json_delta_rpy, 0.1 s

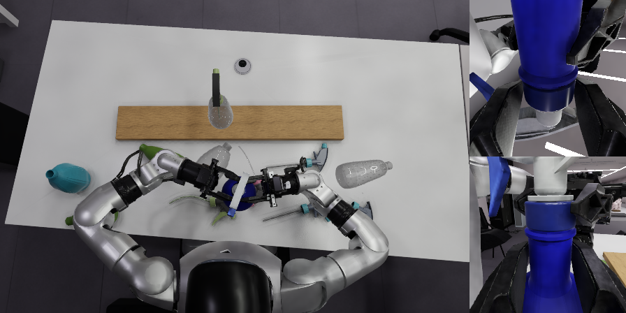R 189 -19 211, -16 97 18, 99 16 0, 29. L 189 -19 242, -36 -93 6, 93 -36 1, 34. Camera 140 -20 859, 20 2 -98, 1 -100 -2

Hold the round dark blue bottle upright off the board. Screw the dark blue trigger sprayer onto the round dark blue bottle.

{"right": {"position": {"x": -1.6, "y": 0.3, "z": 0.1}, "rotation": {"roll": -0.1, "pitch": 0.0, "yaw": 0.7}, "grip": 0.00}, "left": {"position": {"x": -1.7, "y": -0.2, "z": 2.1}, "rotation": {"roll": 0.0, "pitch": 0.0, "yaw": -0.6}, "grip": 0.30}}
